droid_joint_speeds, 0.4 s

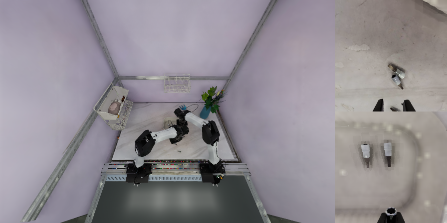R joints 35 121 99 -60 8 32, 375 -75 73, 18 -4 -98, 3 -100 5, 10. L joints -58 110 84 -62 -9 -83, 213 2 78, 15 4 -99, 41 -91 3, 22. Camera -127 70 919, 63 0 -77, 0 -100 0

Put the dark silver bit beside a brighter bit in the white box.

[-0.02, 0.11, -0.08, 0.18, -0.01, -0.01, 1.00, -0.14, 0.23, 0.21, -0.07, -0.02, -0.44, 0.75]
